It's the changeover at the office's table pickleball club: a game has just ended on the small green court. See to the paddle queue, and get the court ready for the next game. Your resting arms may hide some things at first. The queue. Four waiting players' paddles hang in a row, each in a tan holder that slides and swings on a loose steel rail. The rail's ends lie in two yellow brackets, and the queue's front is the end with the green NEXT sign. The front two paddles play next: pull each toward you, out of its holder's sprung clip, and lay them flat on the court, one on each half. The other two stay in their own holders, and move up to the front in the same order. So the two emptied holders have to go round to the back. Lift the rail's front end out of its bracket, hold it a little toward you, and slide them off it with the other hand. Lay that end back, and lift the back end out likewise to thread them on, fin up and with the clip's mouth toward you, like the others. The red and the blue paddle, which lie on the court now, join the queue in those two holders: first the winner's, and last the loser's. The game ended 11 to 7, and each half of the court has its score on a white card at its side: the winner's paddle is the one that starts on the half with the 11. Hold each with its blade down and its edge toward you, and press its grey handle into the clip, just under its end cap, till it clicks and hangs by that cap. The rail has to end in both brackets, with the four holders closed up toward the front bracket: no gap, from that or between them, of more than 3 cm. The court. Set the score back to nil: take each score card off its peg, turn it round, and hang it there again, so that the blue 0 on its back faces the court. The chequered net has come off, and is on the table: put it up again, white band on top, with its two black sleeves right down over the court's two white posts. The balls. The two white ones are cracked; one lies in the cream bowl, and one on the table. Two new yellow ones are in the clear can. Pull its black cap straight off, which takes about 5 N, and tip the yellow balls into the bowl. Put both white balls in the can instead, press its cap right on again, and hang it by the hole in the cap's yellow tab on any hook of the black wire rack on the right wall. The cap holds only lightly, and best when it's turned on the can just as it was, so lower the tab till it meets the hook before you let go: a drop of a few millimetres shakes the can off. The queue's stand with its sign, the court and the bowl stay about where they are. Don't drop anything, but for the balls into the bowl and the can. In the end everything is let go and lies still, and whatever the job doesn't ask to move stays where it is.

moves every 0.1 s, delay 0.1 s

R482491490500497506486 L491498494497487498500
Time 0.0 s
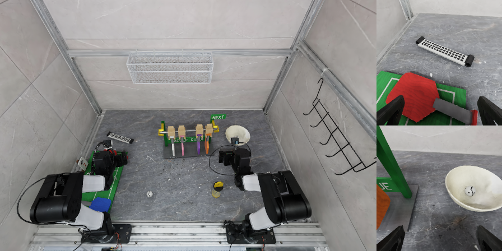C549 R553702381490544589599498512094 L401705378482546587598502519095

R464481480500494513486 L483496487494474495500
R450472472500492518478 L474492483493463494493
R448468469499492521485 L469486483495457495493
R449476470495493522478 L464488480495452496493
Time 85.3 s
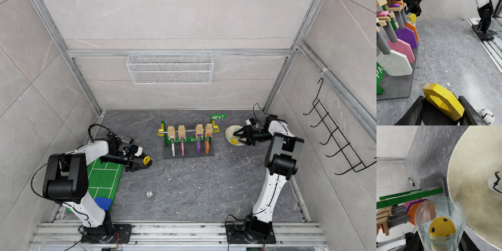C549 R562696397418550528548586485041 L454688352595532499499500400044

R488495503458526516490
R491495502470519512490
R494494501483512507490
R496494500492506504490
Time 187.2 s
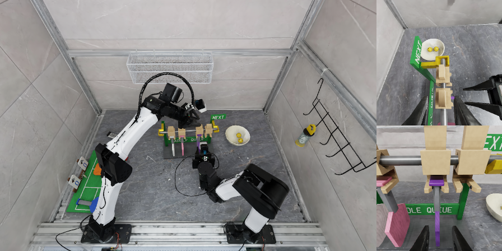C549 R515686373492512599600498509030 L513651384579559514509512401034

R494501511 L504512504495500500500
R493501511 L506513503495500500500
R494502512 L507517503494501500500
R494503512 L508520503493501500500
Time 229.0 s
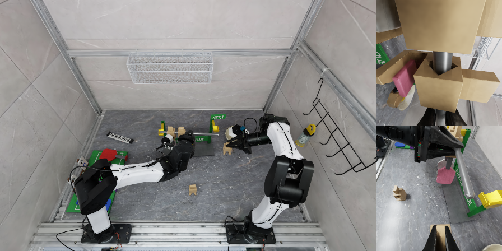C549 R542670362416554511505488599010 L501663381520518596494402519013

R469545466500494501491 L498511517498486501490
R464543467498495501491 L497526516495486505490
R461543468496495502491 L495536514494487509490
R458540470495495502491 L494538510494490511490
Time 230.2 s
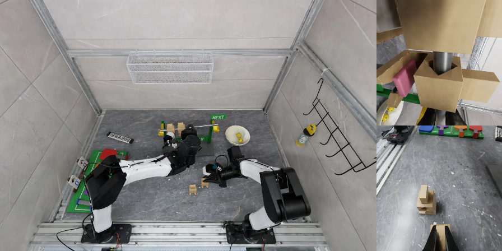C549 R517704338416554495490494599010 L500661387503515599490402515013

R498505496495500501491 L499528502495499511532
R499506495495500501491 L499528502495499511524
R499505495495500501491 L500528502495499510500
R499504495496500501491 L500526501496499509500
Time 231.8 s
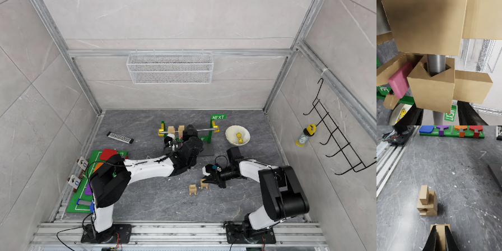C549 R516705337415552493491497600010 L500666387500518598499402518044

L500503499
L500503499
L500502500
hold
hold
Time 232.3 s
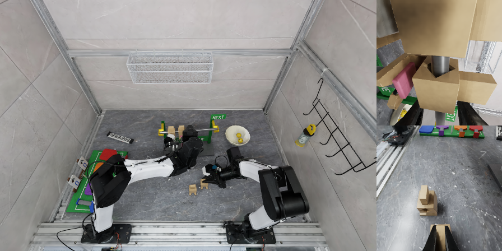C549 R516705337415552493491497600010 L500667387500519598499402519044

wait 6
L500497478500502501500
L499494456499503503500
R500500500500500500527 L499495443497510511500
R500500500500500500527 L499492440496516517500
R510488503498504500521 L497497450497522525500
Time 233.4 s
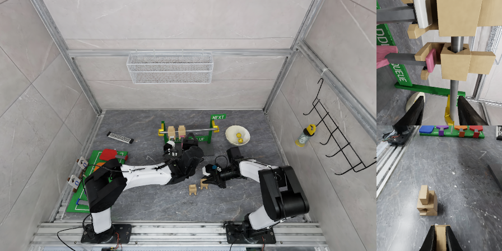C549 R516705337415552493491497600015 L501671378503522598505402522044

R520476506495509499500 L497503457497527531500
R518469512490520500500 L499508463499532534500
R509465517488528500500 L503509464500536535500
R501469517482535503500 L507509466503540534500
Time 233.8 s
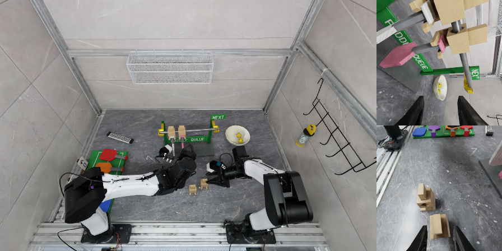C549 R521700339415552501503503600035 L499674363521531593540411521044

R498476520477541505500 L509509467505542533500
R496477525476544508500 L509509468508544532500
R495475530477547511500 L508508469511545530500
R496471534479548514505 L506507472514545527500
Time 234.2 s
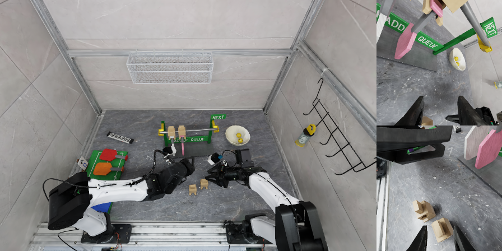C549 R520694340417553520537524590035 L501681353544542580571430498044

R497469536481549517505 L506506474516546525500
R499466539483550520500 L508504474518548521500
R500464539485550523500 L509502473520549518500
R501461540488550526500 L509501472522550515500
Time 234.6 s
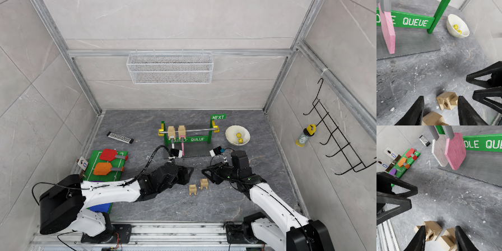C549 R518690345425552541565548559039 L501688346561551561579453460044

R502459540491550529500 L510499472524551512500
R503457541494549532500 L510498472526552507500
R504454542497549534500 L510497472527552504500
R505451544499548537505 L510499471529553501500
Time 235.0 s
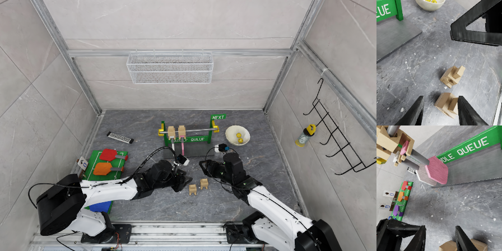C549 R516686351438548562571568518039 L501695338575555537557474422044

R505449545501547539505 L510501472529553498500
R505442550505546542500 L509497479523540496500
R503433554510545544500 L508491485516526494500
R502430556513544546500 L508484491511515493500
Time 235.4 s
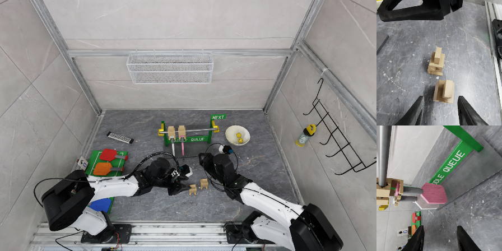C549 R515684361456543579553583484043 L502699331583554512520492402044

R503430555516542548500 L507485496508509493500
R504438540516532538500 L506486498506506494500
R506445526515521528500 L505486499505504494500
R506452514514513519500 L504488500503503495500
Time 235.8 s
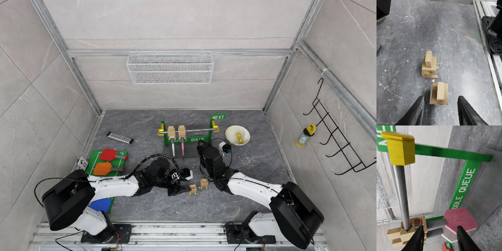C549 R514677373475531592519595474043 L503698329585552508511497401044

R504457510513508514500 L503490501502501496500
R502460509512506511500 L502493501
R501462508511505510500 L501495502
R500466506510504508500 L500496501
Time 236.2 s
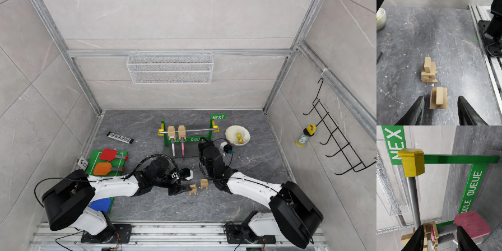C549 R515674375479526594511596476043 L503696329587549507509498400044

R500474504508502506500 L499498501
R500484501505501503500
R500491500503500502500
R499496499
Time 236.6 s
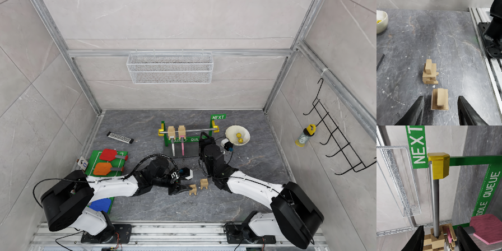C549 R516666377481517597503599483043 L504695329588548508509499400044

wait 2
R500502499
R500502500
R500502500
R500503500
R500503500
R500503500
R500503500
R500503500
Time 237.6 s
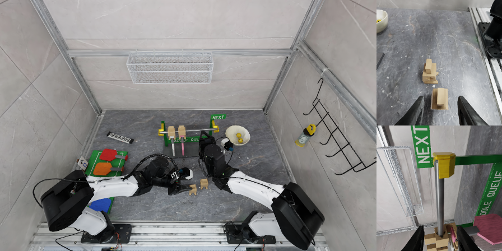C549 R515665376481515597502599485043 L503695329588548508509499400044

R500503500
R499503500
R499503499
R500503500
R500503503 L502503500
R499503506 L503505500500501501500
R498503506 L504506500
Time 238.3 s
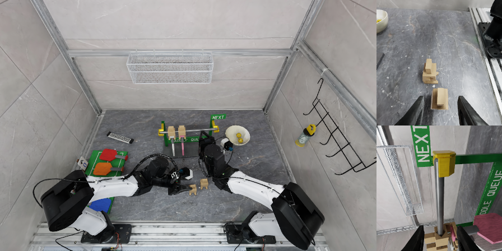C549 R515665376480515597502599485043 L503695329588548508509499400044

R497502509 L506508501
R498499511 L508509501
R498497511 L509507501501502500500
R498497512 L509505502
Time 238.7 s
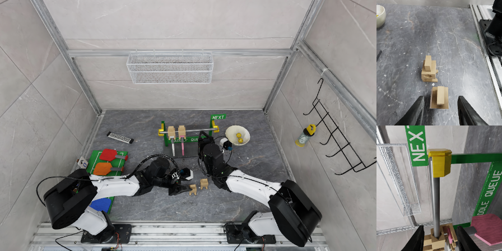C549 R514667378480517596504599483043 L504698329587549507509497400044

R497496512501500500500 L510504502
R497495512 L510503502502502498500
R497495512 L511504502502502498500
R497497512 L511504501502502498500
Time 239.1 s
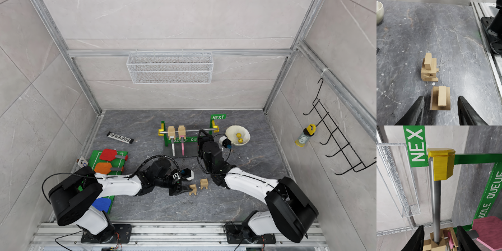C549 R514667380480518596505598483043 L504700330586550507509497400044

R498498511 L511503501502502498500
R498497511 L511503500502502498500
R498495512 L512503499502502498500
R498495512 L512503499502502498500
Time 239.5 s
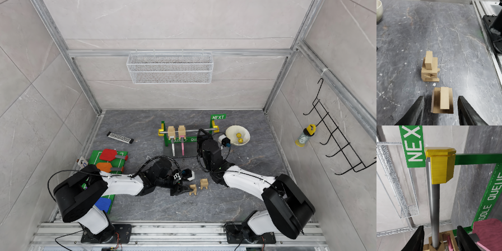C549 R513668382479518596505598482043 L505702330587550507509497400044

R498496512 L510501499502501498500
R498496512 L509499500
R498496512 L508499500
R498496513 L507500499
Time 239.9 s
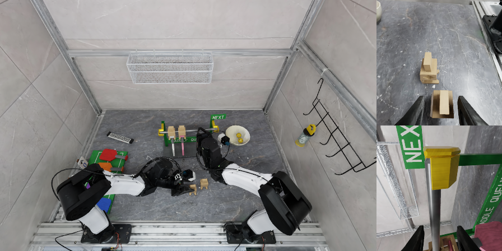C549 R513668385479518596505598482043 L506703330587549507509498400044

R497496513 L506501499
R498496512 L506501499
R498496509 L505501499
R499495507 L504499500
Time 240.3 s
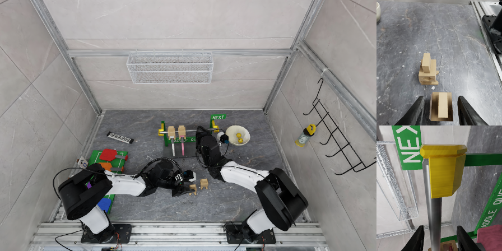C549 R512668387479519596505598482043 L507704330587549506508498400044

R500495506 L503497501
R500495505 L502497502
R500495505 L502497502
R500496505 L502497502
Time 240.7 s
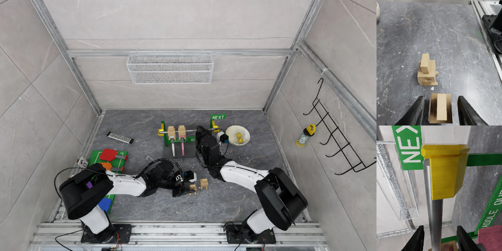C549 R512668387479518596505598482043 L507704329587549506508498400044

R500496505 L501498502
R500498503
hold
hold
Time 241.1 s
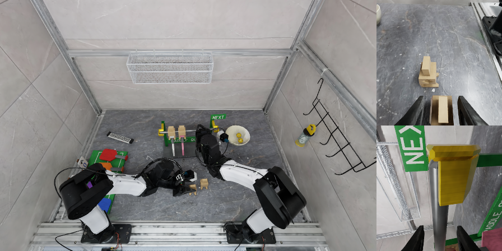C549 R512667389480517596504599484043 L508703330588548507508499400044

hold
hold
hold
R500501500500500500460 L500500500500500500460
R500500500500500500460 L500500499500501500460
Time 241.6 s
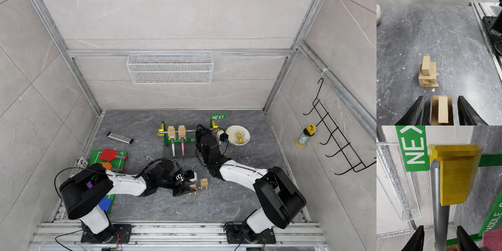C549 R512667389480516597504599484033 L508703330587548507508499400033

R500500500500500500477 L500500499500501500478
R500500500500500500488 L500500500500500500491
R500500500500500500488 L500500499500501500491
R500500500500500500488 L500500499500501500491
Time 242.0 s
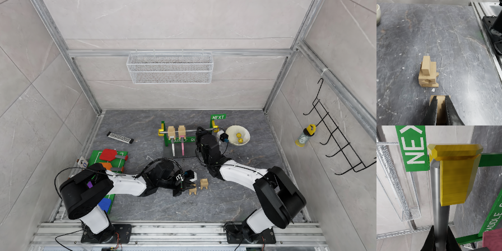C549 R512667389480516597504599484012 L508703330587548507508499400010

R500497500499500504490 L488484504500500501491
R500492500499500508490 L476469508500499501491
R500489499499500511490 L462458516500497501491
R500486499499500514490 L456453521500497501491
R500485499499500515490 L453460520499498503491
